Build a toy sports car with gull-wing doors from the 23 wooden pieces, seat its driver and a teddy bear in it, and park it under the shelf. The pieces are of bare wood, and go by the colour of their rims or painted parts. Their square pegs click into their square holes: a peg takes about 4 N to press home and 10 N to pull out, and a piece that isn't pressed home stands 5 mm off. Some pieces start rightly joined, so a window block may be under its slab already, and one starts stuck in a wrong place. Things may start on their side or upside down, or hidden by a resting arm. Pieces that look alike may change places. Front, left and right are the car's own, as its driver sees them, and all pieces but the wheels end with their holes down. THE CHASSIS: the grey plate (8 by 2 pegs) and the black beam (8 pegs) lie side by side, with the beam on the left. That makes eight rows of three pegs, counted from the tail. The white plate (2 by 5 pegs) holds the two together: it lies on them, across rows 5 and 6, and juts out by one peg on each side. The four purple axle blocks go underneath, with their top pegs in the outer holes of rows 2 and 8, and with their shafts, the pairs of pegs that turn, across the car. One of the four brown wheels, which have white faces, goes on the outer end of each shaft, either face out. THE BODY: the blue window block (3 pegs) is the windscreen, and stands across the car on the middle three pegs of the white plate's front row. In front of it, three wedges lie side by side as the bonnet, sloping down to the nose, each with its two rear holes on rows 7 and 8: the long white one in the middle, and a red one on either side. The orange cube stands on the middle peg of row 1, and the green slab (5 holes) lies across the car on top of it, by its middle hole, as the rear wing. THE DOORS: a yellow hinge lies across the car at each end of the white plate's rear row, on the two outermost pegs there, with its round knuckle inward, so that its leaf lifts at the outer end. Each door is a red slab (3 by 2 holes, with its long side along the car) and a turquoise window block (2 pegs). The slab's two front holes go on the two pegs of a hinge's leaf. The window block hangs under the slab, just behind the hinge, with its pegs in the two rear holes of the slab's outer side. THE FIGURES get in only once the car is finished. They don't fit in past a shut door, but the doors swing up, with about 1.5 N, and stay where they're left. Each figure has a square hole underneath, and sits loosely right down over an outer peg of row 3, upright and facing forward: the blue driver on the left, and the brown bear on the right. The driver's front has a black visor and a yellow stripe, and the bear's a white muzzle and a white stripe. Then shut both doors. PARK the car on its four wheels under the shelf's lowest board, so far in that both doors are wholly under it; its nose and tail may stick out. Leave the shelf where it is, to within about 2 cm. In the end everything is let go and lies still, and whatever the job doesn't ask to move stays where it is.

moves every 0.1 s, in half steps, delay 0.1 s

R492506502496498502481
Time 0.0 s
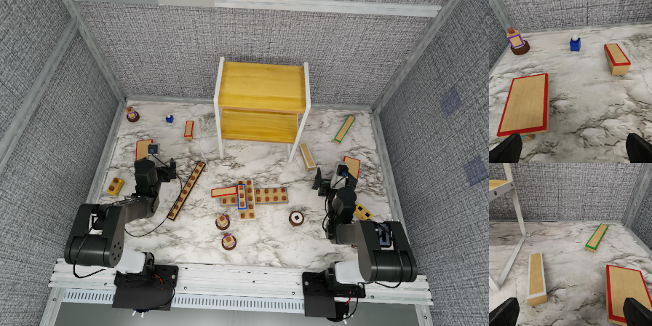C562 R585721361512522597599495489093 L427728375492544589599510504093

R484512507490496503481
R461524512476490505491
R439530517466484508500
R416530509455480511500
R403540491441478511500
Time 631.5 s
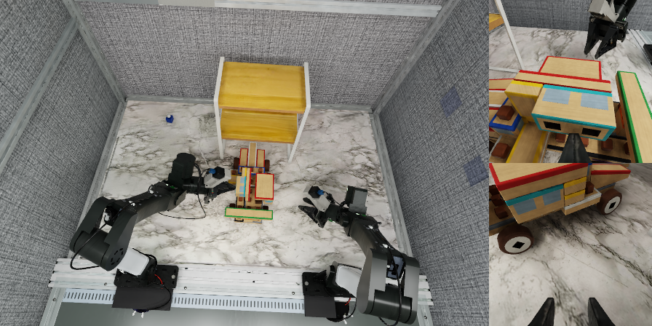C562 R556732333430554547555500583031 L498717341594533507509497400000

L488490503504500498500
L474494503502500500500
L453500527500492502500
L435506550500486504500
L429510596500470506500
L433514632500458508500
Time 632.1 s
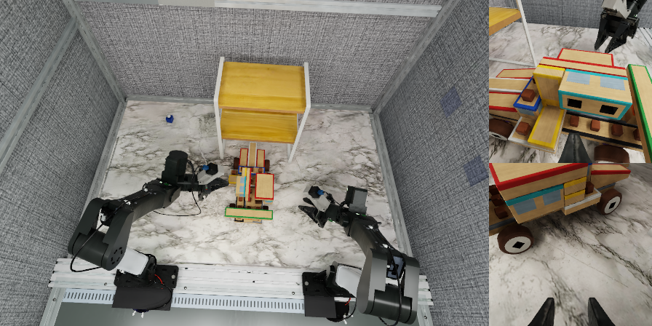C562 R556732333430554547555500583031 L490717346593534514516498401000

L430524654499448510500
L421530665499440512500
L407526667501434510500
L399524670502430508500
L387524664502428504500
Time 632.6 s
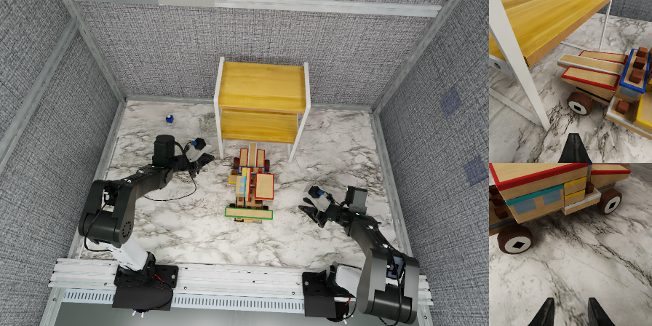C562 R556732333430554547555500583031 L476721375581539543547499412000

L377522659504428502500
L364520652506426500500
L356518646506426498500
L347518635508426496500
L341518627510426493500
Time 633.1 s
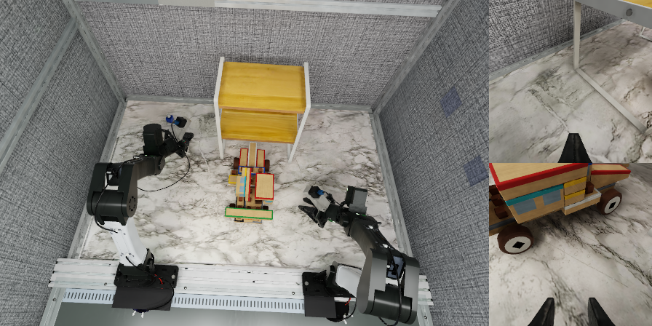C562 R556732333430554547555500583031 L453726403555540573580501440000

L342520611512430493500
L347520597512434493500
L384524579512448493500
L418528567510462495500
L455526547508476498500
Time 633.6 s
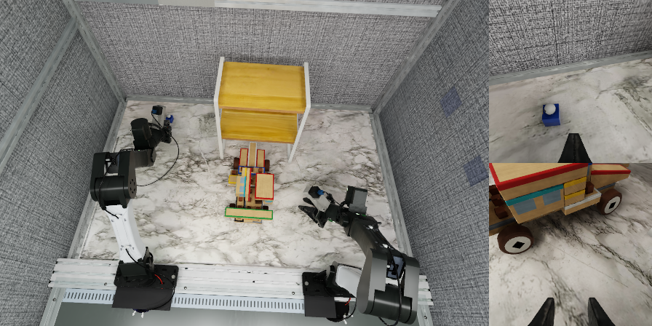C562 R556732333430554547555500583031 L428732422525536590597499474000

L474522533506486500500
L483512519504490500500
L485504513504492500500
L486502509504494500500
L486504509504494500500
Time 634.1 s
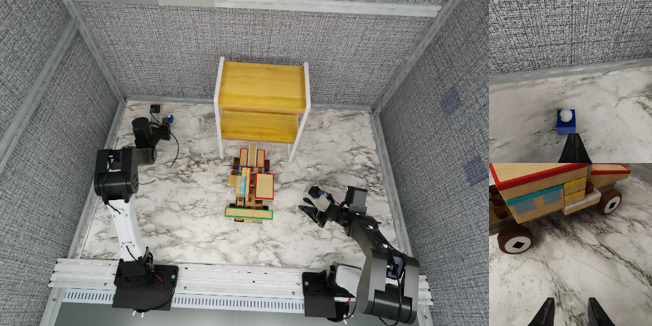C562 R556732333430554547555500583031 L425734426520534592598499479000

L488506507504496502500
L488506507
L488506507
L488508507
L488508507
L488508507
L488508507
L488508507
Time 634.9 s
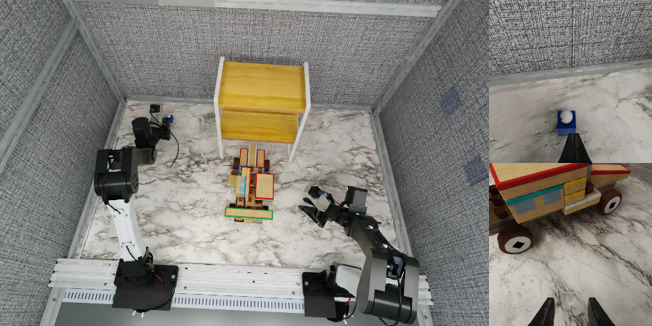C562 R556732333430554547555500583031 L425734426520534592598499479000

L490508507
L492506504
L494500502
L494498500
L494498500
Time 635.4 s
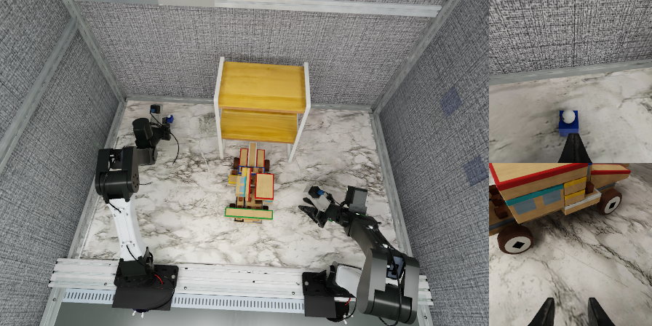C562 R556732333430554547555500583031 L425735427519533592598499480000

L496498500
L496500500
L496500500
L496500500
L496500500
L496500500
L496500500
L496500500
L496502502500498500540
L496506506500498500540
L497512512500498500540
L499518516500498498524
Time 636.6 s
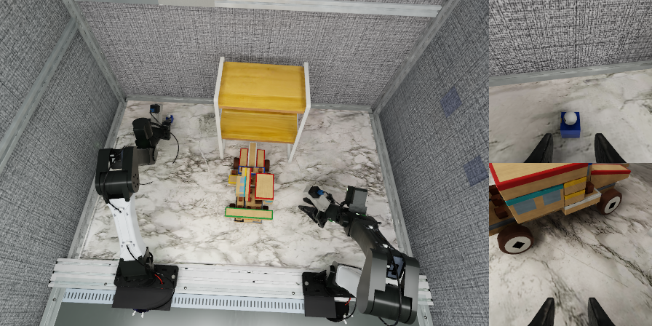C562 R556732333430554547555500583031 L424735428518533593598500481042

L501530524498498498516
L504538530498500498505
L506540532
L510540530
L511532521
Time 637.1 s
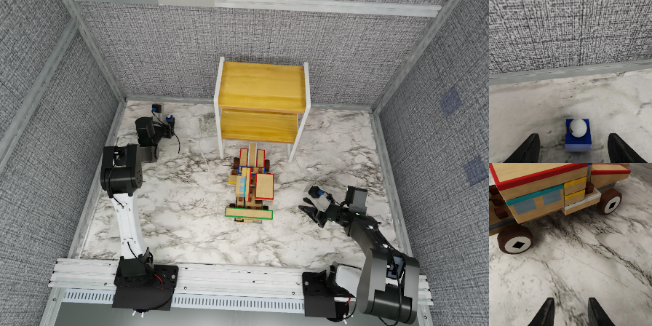C562 R556732333430554547555500583031 L423741433517533593598500482061

L511522517
L508512508
L510506503
L510504499
L510504499
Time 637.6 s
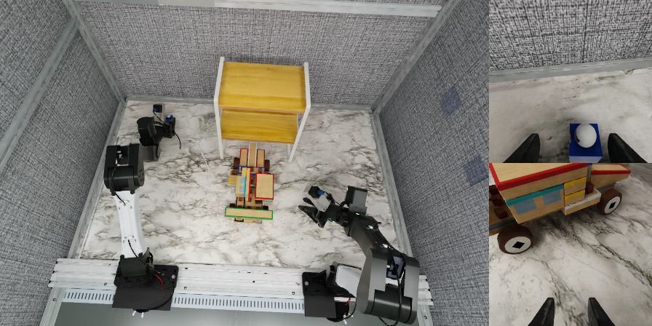C562 R556732333430554547555500583031 L423744436517533593598500483061

L510504499
L510504499
L510504499
L510504499
L510504499
L508504500
L504504500
L498504500
L498506500
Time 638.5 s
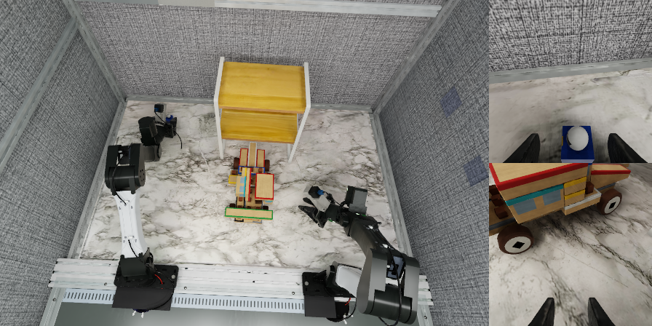C562 R556732333430554547555500583031 L425744436518532593598499482061

L498506498
L498506498
L498504498
L498504498
L498504498
L498504498
L498504498
L498504498
L498504498
hold
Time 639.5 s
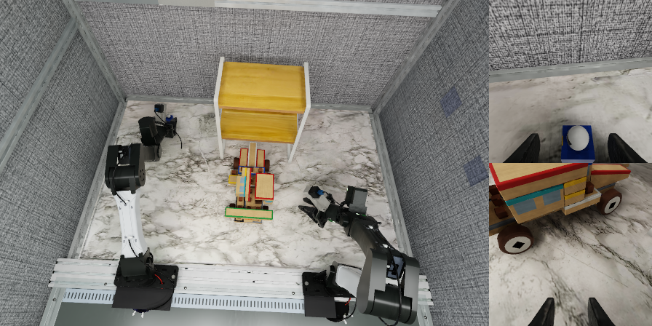C562 R556732333430554547555500583031 L425745436518533593598499482061

hold
L498502498500498500460
L498502498500500500460
L498502498500500500460
L500502498500500500476
L500502498500500500477
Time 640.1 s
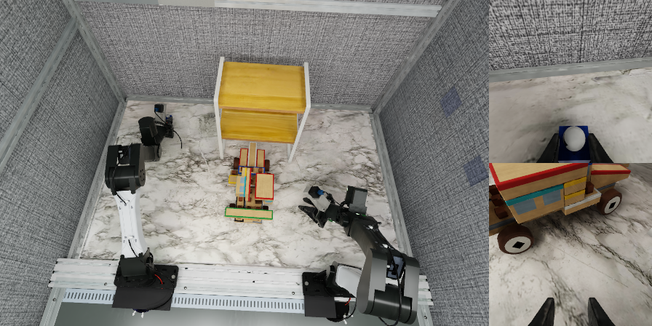C562 R556732333430554547555500583031 L424745436517533593598499482024

L500502498500500500477
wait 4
L500488498
L500474500
L500436498
L500398498
L520370455496516504490
L539346414498532506490
L559358371498548508490
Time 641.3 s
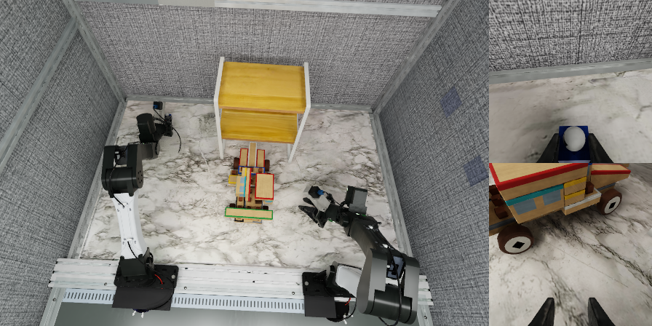C562 R556732333430554547555500583030 L425738432519538591598498480024

L570384352500558508490
L571424338500562506490
L571450330498562504490
L579460327502564500490
L585458329506566498490
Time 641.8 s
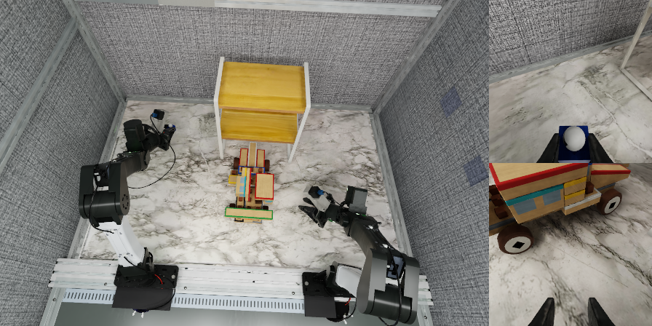C562 R556732333430554547555500583030 L437723403545542579587499451024

L595458333512568493490
L599462332513568489490
L613470336515572485490
L623474337515576483490
L638474348517584479490
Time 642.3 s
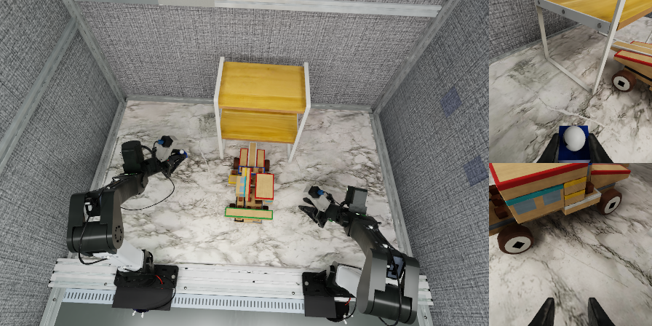C562 R556732333430554547555500583030 L453720373572537558564496423024

L642476354517586475490
L644478360517588473490
L643484362516590471490
L624498381515578473490
L605510398511564475490
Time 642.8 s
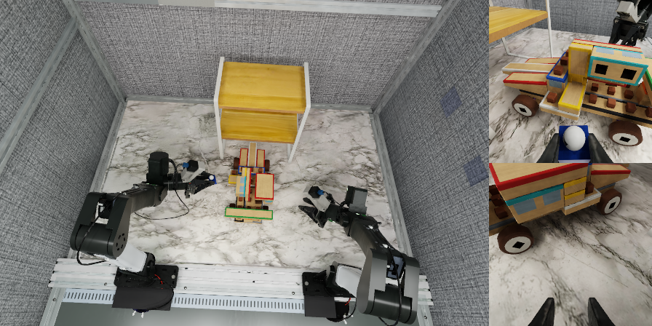C562 R556732333430554547555500583030 L482721348596524514516495401024

L572512432509540481490
L550508461509522485490
L527496482509510489490
L518490491508506492490
L510488493506504494490
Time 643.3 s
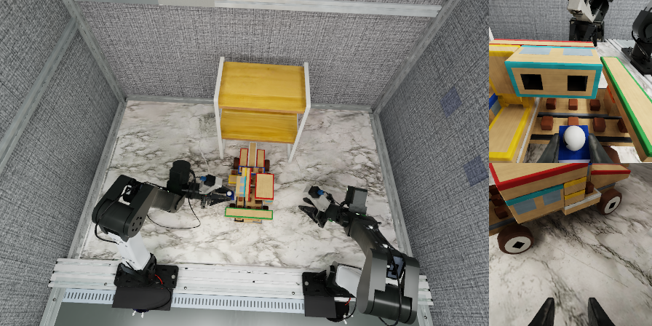C562 R556732333430554547555500583030 L495726338598517494495497400024

L505490490504504496490
L502494492
L501494490
L499496490
L499498490
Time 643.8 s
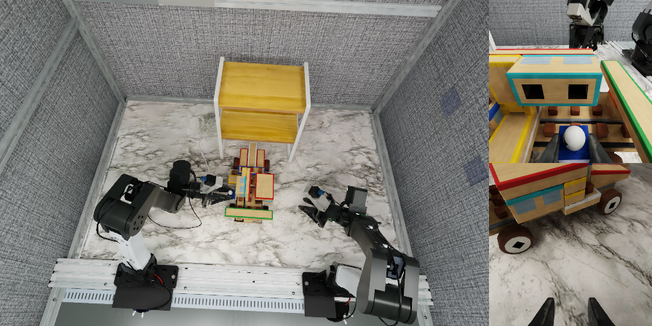C562 R556732333430554547555500583030 L496725338599515494494499400024

L499498488
L499498488
L499498488
L499498490
L499498490
L501496490
L501496490
L502496492
L500496492
L500496492
L500496492
L500496492
L500496492
L500496492
L500496492
L502496494
L502494494
L502494496
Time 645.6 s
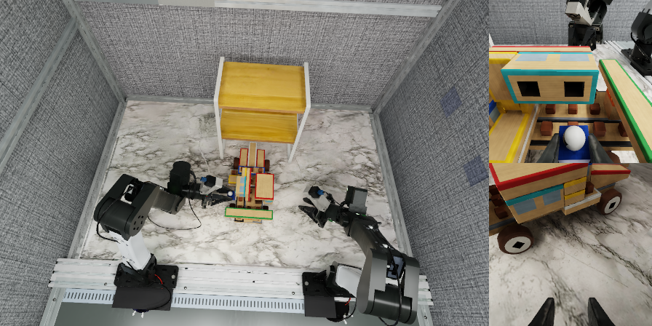C562 R556732333430554547555500583030 L496726337599515494494499400024

L500494496
L512496497
L536502498
L546506497
L536506506
L517496517506496498490
L507490522506494498490
L505492520506496498490
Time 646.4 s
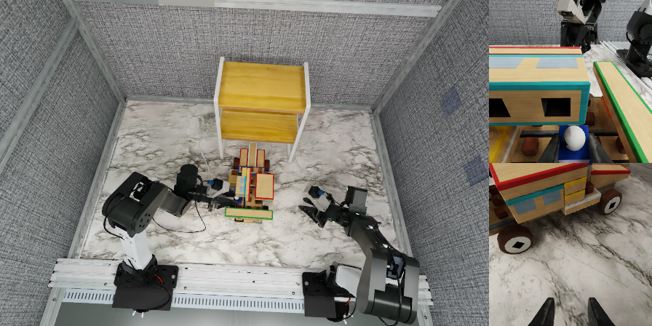C562 R556732333430554547555500583030 L501727335598515490490498400024

L505494518
L505496518
L503496516
L503496516
L503494516
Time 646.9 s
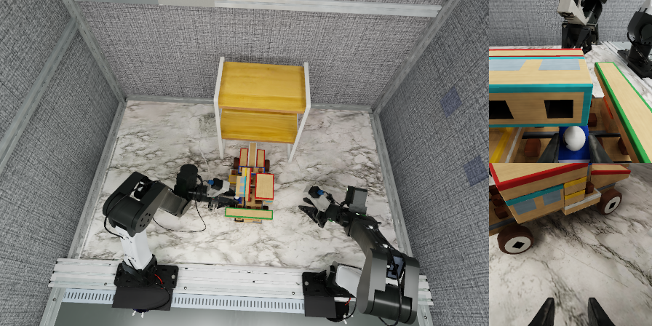C562 R556732333430554547555500583030 L501727335598515491491499400024

L505496516
L505496516
L503496516
L503494516
L503494516
L505494516
L505494516
L503494516
L503494516
L503496516
L505494514
L503496514
L503494514
L503496516
L503496514
L503496514
L503496514
L503494514
L503496514
L505496514
L505496512
L503496512
L503496512
L503496512
L503496510
L503496512
L503498510
L503498510
L503496510
L503498510
L503498512
L501496512500496500490
L501496512
L503496512
L503496510
L503496510
L503496510
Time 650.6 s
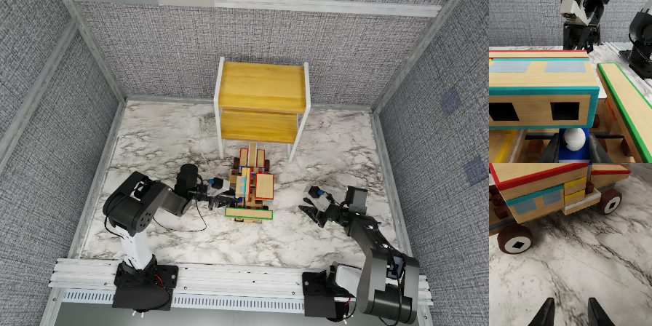C562 R556732333430554547555500583030 L502727336599515491492498400024

L503496510
L503496510
L501496510
L503496510
L500498508
L502498504
L500500504
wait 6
L500500502
L500500504
hold
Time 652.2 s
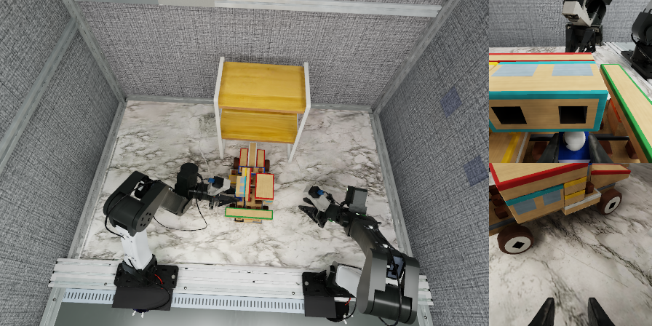C562 R556732333430554547555500583030 L502726337599515492492499400024

hold
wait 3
L498504500
L496508500
L496514498496498502490
L496518498496496504490
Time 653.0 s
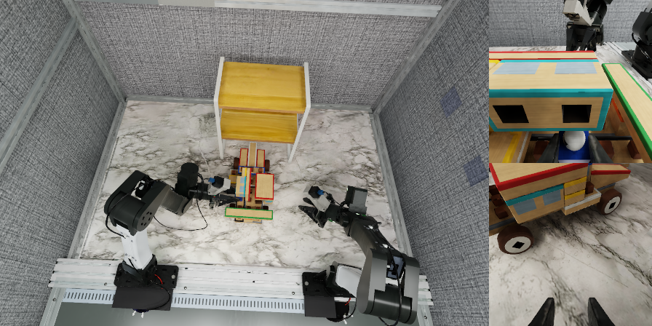C562 R556732333430554547555500583030 L502727337599515492492499400024

L498518496496496504490
L498518494494498504490
L500516492494500504490
L503518490494500504490
L505518490494500504490
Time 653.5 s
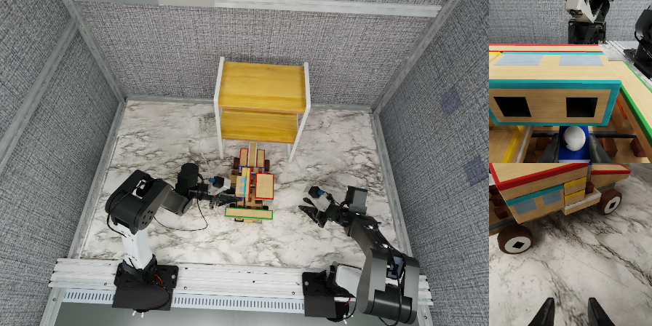C562 R556732333430554547555500583030 L502728338599515493493498400024

L508518492494500504490
L506520492494500504490
L506520492494500504490
L504520494495498510490
L502520494495498516490
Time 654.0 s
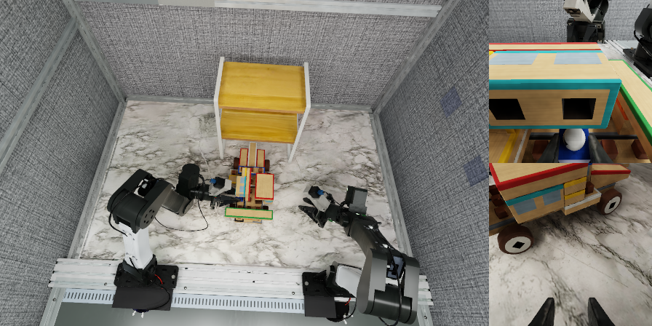C562 R556732333430554547555500583030 L503729337599515493493499400024

L500522494495496522490
L498516494497496524490
L496520492497496526490
L494522494497496526490
L494526494495496524490
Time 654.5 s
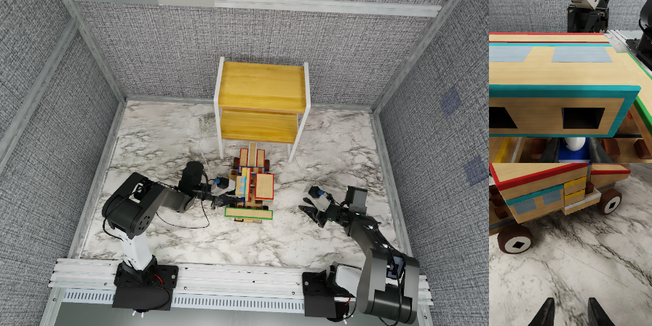C562 R556732333430554547555500583030 L503730337597524493493498400024

L492528492495496524490
L492526492495496522490
L489526491493496520490
L491522490493496514490
L491518490494496508490
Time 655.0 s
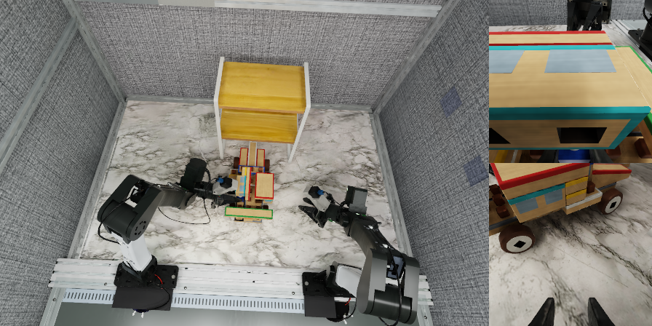C562 R556732333430554547555500583030 L504730338595531493493499400024

L493512490496498506490
L496504492498498504490
L496506492
L496506492
L496506492
L496506492
L496506494
L496506494
L496506494
L496506492
L496506492
L496506492
L494506494
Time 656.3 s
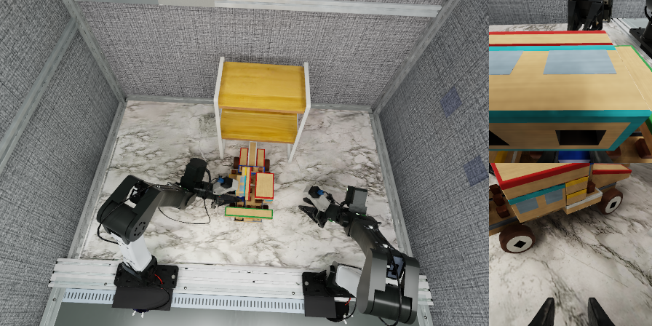C562 R556732333430554547555500583030 L504730338595531494493500400024

L496506492
L496506494
L496506492
L496506494
L496506492
L496506492
L496506492
L496506492
L496506492
L498506494
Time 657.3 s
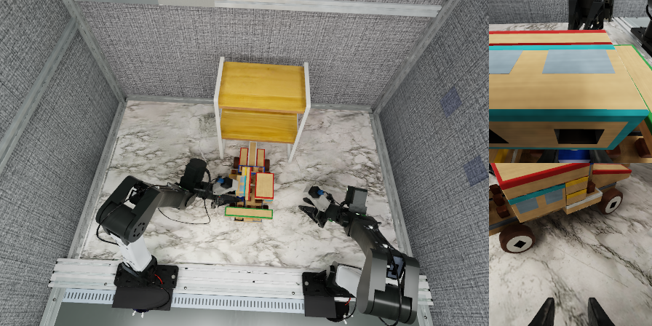C562 R556732333430554547555500583030 L503730338595532494494500400024

L498506494
L498506494
L498506494
L498506494
R500500500500500500470 L498506494498502500514
R500500500500500500470 L498506494498502500507
R500498500500500500489 L498506494498502500505
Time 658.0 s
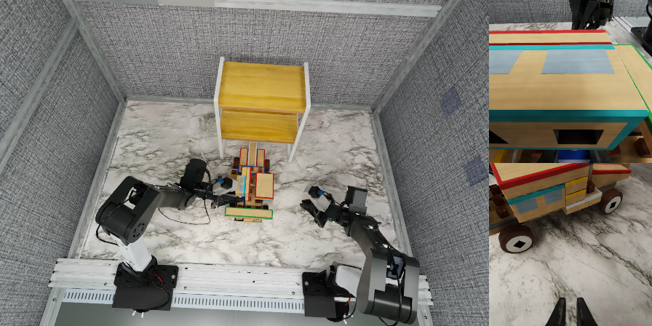C562 R556732333430554547555500583005 L503731337594533494494499400028

L504494500
L504490502
L504490502
L504492504
L504492502
L506490502
R496494508496500498500 L496482504
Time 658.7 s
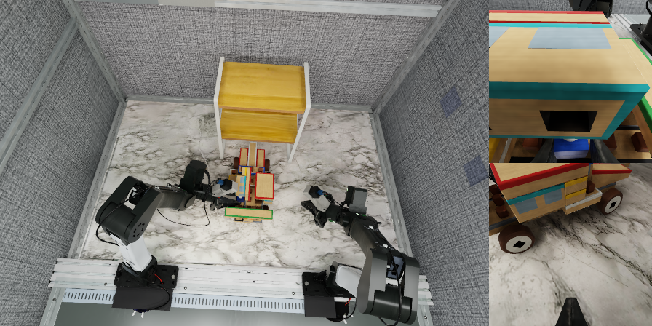C562 R556732333430554547555500583000 L503732337594534494494498400030

R493488514492500498500 L488474509504502496500
R484472535480502493500 L464454510
R470462546469504488500 L445436513506500496500
R453448551455508480500 L407440517506482502500
R442444545444514473500 L381454517503466510500
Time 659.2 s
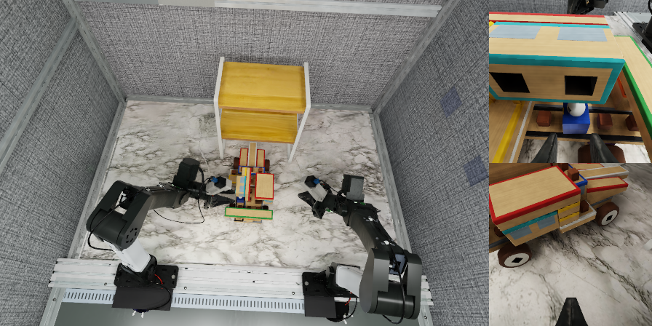C562 R552725339431559542553502585000 L495729338593536498499498400030

R429444528440522465500 L368494507497450518500
R425448512440528459500 L372530501491440527500
R417458487443534451500 L398544500491446525500
R415464477451540445500 L416538507493452522500
R418478464465544442500 L445520515497466514500
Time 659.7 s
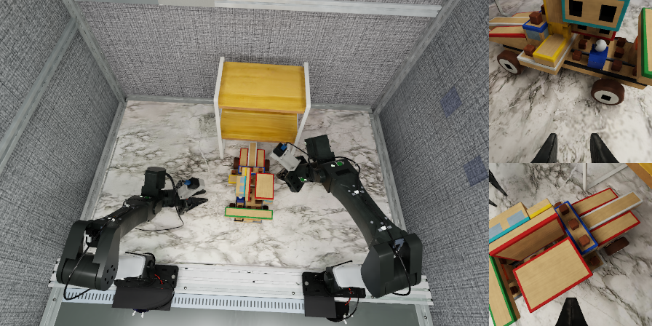C562 R530705346445579527557512581000 L471730338583549527532498405030

R428486462477546441500 L463508516500476508500
R464516470485542451500 L483498517502488502500
R491536484494536462500 L493492514504492500500
R518548499496528472500 L499486514504496498500
R521544509499520482500 L499484514506498498500
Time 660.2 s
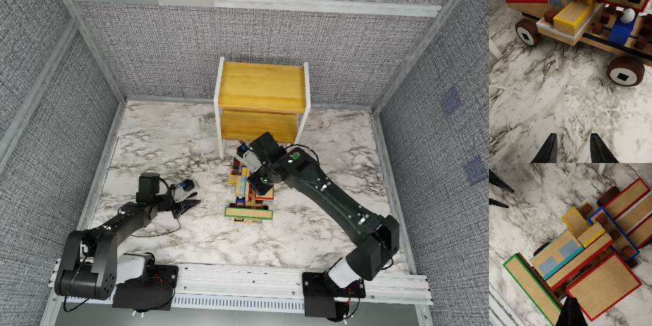C562 R513701338470592523570505571000 L465734338576555535543498410030

R515536509499512488500 L501484512506498496500
R508530508499508490500 L501482512506498496500
R503522510502506492500 L503482514506498496500
R501520510502504494500 L503482514506500496500
R500520508502504494500 L503482512506500496500
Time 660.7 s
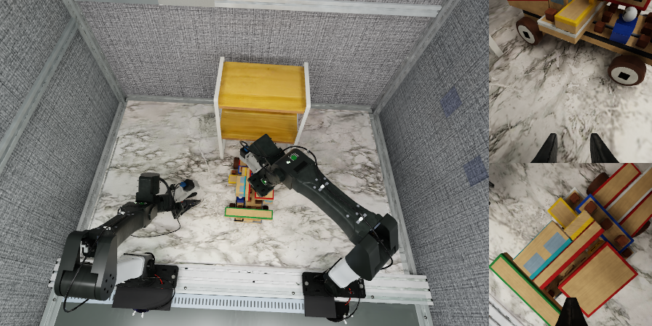C562 R516704339475594524574503567000 L465734338575556535544498410030

R500520508502502494500 L503482512506500496500
R500520508502502494500 L503482514506500496500
R500520508502502494500 L503482514508500496500
R500520508502502494500 L503480514508500496500
R500520508502502494500 L503480514508500496500
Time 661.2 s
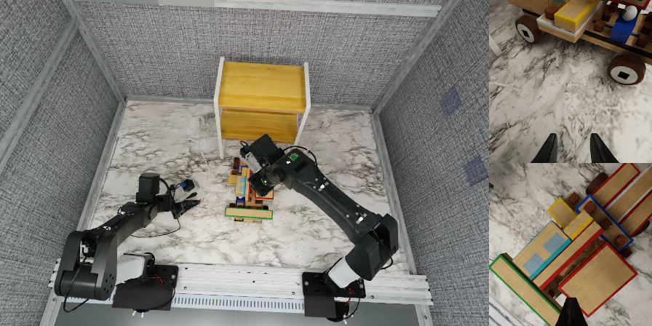C562 R516704339475594524575503566000 L464734338575556535544498410030

R498518508 L503480514508500496500
R498510506 L503480514508500496500
R498504504 L503480514508500496500
L503482514508500496500
L503482514506500496500
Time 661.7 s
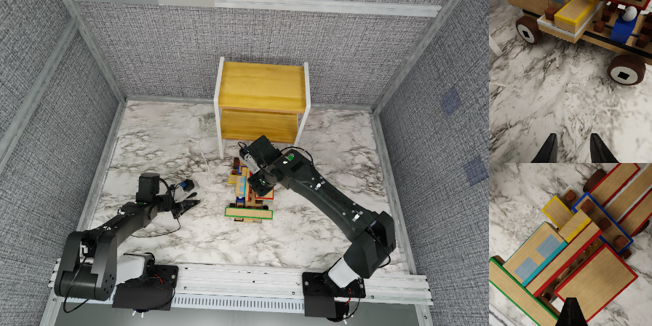C562 R516706340478594525575501566000 L464734338575556535544498410030

L503484512506500496500
L503486510504500496500
L503486510506500496500
L503486510506500496500
L503486510504500496500
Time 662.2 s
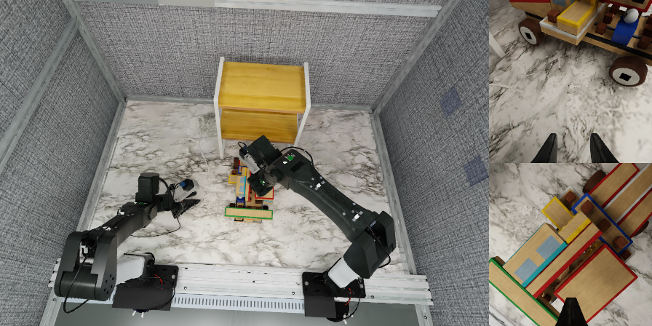C562 R516706340478594525575500566000 L464733339575555536544499410030

L504488508
L504488506
L504488506
L504488506
L504488506
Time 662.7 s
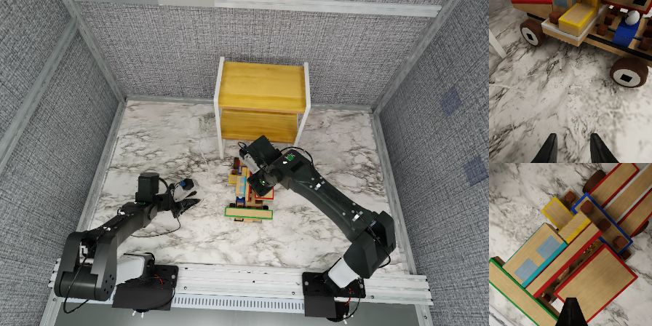C562 R516706340478594525575500566000 L464733339575555537545499411030

R502510502 L504490506
R502520504 L504490506
R502530504 L502490506
R498532506 L502492504
R496532508 L504492504
R493528510 L502492504
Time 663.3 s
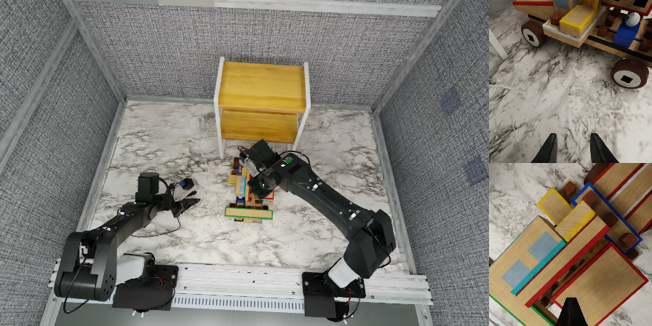C562 R516712339479595524575500566000 L464733339575555537545499411030

R489520511 L502492504
R482512509 L502492504
R470498510504498506500 L502492504
R460488508504498508500 L502492504
R456482508502498506500 L502492504
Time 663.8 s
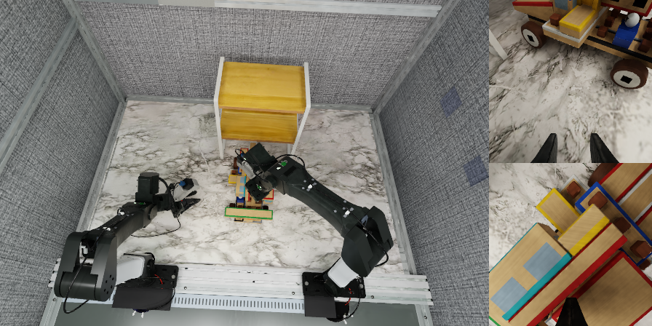C562 R514716340478595524575500566000 L464733339575554537545499411030

R455474511 L502494504
R451474511 L502496504
R450480507500500504500 L500498504
R448488507 L500498502
R446494505500502502500
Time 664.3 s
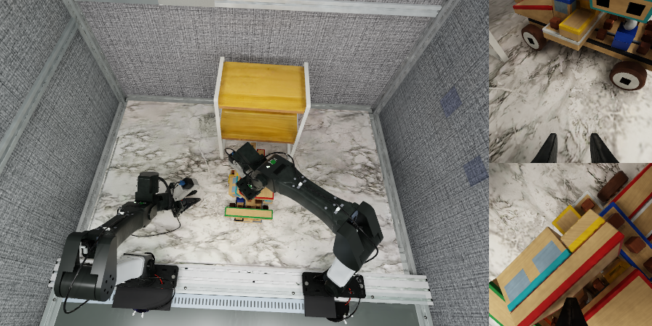C562 R507715341479595524574500567000 L465732339576554537544499410030

R452502505
R456508504498502500500
R464512504
R470514504498502500500
R478512503
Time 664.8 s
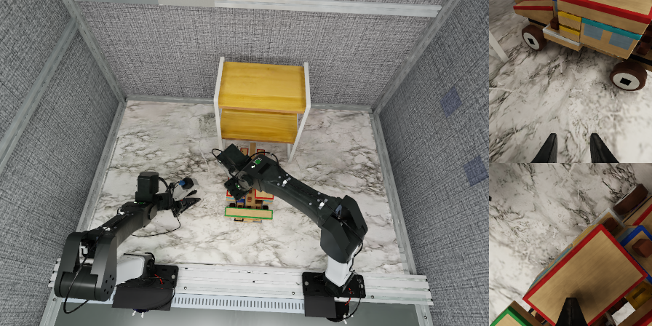C562 R499718341480595524575499566000 L465732340576553537544499410030

R480514503
R488524497494500496500
R496536492492500492500
R496534492492498492500
R495534490492498494500
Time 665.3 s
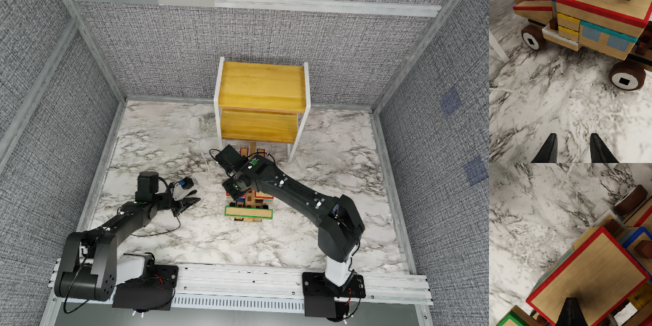C562 R498718342481595525576497565000 L465732340576553537544499410030

R495532490490498495500
R495532488490498495500
R490518497494498500500
R482502503498498506500
R482504503
R482504503
R482504501
R482504501
R482504501
R482506501
R482506501
R482506501
R488492501498498504500
R494478500500500502500
R496444496502502500500
R497412490504502498500
R493428450526518497500
